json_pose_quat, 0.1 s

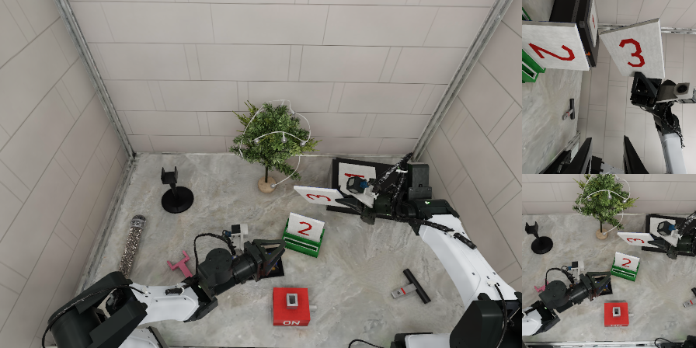R 346 -163 262, 44 78 -46, -89 31 -33, 9. L 237 -3 198, 53 -84 -6, 7 -3 100, 30. Camera -129 54 922, 65 -1 -76, 0 -100 1
{"right": {"position": [0.346, -0.163, 0.262], "rotation": [0.492, -0.562, 0.642, 0.174], "gripper": 0.009}, "left": {"position": [0.237, -0.003, 0.198], "rotation": [0.662, 0.695, 0.219, 0.176], "gripper": 0.030}}

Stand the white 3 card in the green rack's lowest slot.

{"right": {"position": [0.350, -0.162, 0.265], "rotation": [0.494, -0.536, 0.662, 0.172], "gripper": 0.000}, "left": {"position": [0.246, 0.004, 0.209], "rotation": [0.666, 0.682, 0.221, 0.208], "gripper": 0.039}}
